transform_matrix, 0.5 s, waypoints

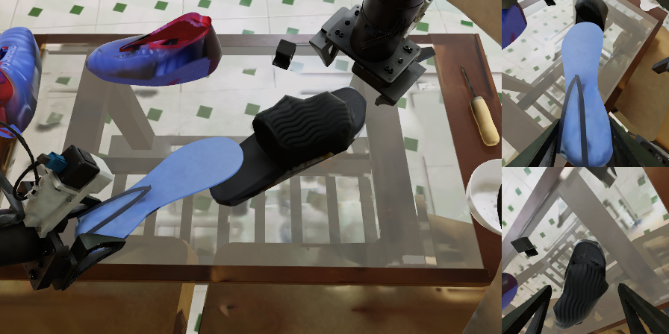R 410 -152 100, 13 -1 -99, -67 -74 -8, 92. L 189 180 92, 34 -56 -76, -78 -62 11, 65. Camera 68 -12 539, 41 2 -91, 2 -100 -1
right matrix: 0.733 -0.667 0.133 0.410 -0.672 -0.740 -0.012 -0.152 0.107 -0.081 -0.991 0.100; gripper: 0.092
left matrix: 0.530 -0.778 0.337 0.189 -0.552 -0.619 -0.559 0.180 0.643 0.110 -0.758 0.092; gripper: 0.065

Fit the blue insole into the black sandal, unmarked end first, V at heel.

right matrix: 0.644 -0.765 0.024 0.417 -0.765 -0.644 -0.006 -0.156 0.020 -0.015 -1.000 0.083
left matrix: 0.414 -0.831 0.372 0.188 -0.607 -0.557 -0.567 0.180 0.678 0.009 -0.735 0.071; gripper: 0.024
